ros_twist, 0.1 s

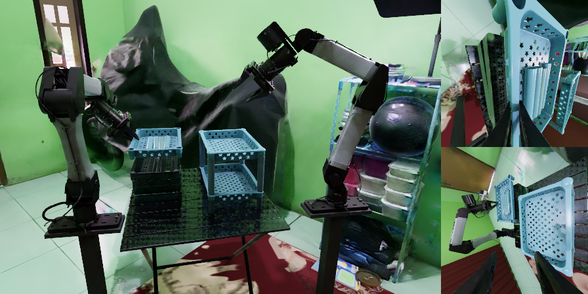R 133 -102 373, 34 67 -66, -3 -70 -72, 60. L 289 279 186, 22 -62 -75, 0 -77 64, 12. Camera -832 102 504, 94 -13 -31, -13 -99 0

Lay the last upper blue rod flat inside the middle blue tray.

right_twist: {linear: {x: 0.000, y: 0.000, z: 0.000}, angular: {x: 0.00, y: 0.00, z: -0.04}}
right_gripper: {position: 0.060}
left_twist: {linear: {x: -0.003, y: 0.003, z: -0.015}, angular: {x: 0.02, y: 0.01, z: -0.01}}
left_gripper: {position: 0.000}
